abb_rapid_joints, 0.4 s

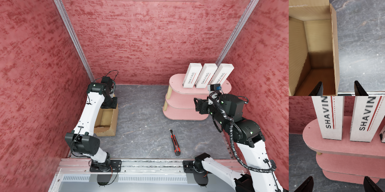R joints 23 55 87 -58 15 7, 252 -247 410, 90 10 -41, 11 -99 0, 70. L joints -6 90 102 -89 0 -7, 301 272 250, 22 -1 -98, 0 -100 1, 43. Camera -128 61 899, 63 0 -78, 1 -100 1
T_ROB_R: MoveAbsJ [23.0,54.7,87.2,-57.9,15.0,7.2], vmax, fine, tool0;
T_ROB_R: g_MoveTo 70.1;
T_ROB_L: MoveAbsJ [-6.4,90.2,101.7,-88.9,-0.5,-6.8], vmax, fine, tool0;
T_ROB_L: g_MoveTo 43.2;

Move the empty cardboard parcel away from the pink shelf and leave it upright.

T_ROB_R: g_MoveTo 71.3;
T_ROB_L: MoveAbsJ [-6.2,90.1,102.4,-88.9,-0.4,-6.8], vmax, fine, tool0;
T_ROB_L: g_MoveTo 44.1;
